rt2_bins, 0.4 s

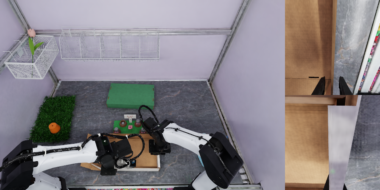R 186 -139 32, -2 2 -100, -2 -100 -2, 8. L 109 87 54, 4 2 -100, -100 0 -4, 21. Camera -128 -54 864, 65 -1 -76, -1 -100 0

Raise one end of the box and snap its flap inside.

0 128 128 128 129 129 128 255 136 134 141 125 127 166 197
